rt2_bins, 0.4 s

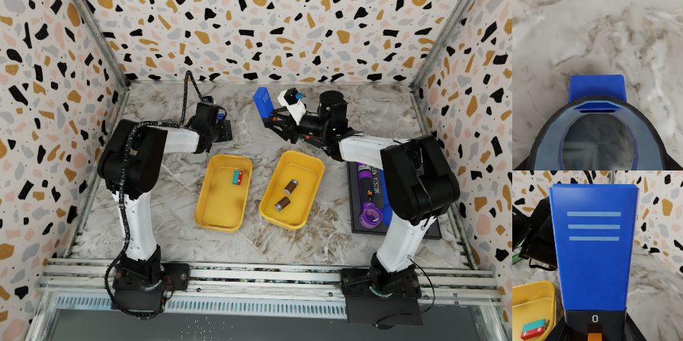R 416 -16 185, 39 89 -22, 91 -40 -2, 44. L 491 171 35, 71 -8 -70, 3 -99 14, 76. Camera -136 0 842, 50 3 -87, 3 -100 -2

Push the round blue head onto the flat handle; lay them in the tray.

0 128 126 133 170 220 117 174 71 100 179 33 138 113 87
